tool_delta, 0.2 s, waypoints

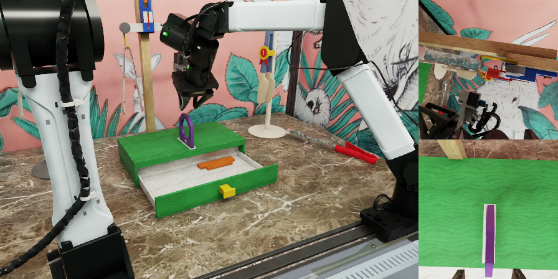R -53 223 771, -25 86 44, 88 1 48, 35. L -252 49 716, 49 19 85, 1 -98 21, 48. Camera 410, 0 38 92, 100 0 0

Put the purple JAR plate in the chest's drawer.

R499501518500500500499 L500500500500500500499
